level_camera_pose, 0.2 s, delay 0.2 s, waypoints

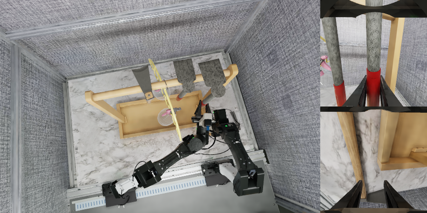R 318 1094 126, 1 99 16, -19 -16 97, 47. L 195 788 201, 1 -34 94, 100 -5 -3, 26. Camera 1168, 0 97 23, 100 0 0
R579773282501599516481484597047 L549697300501466594600495497026

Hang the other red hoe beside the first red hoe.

R580777272501600501479500598048 L548707312510460591600504491000
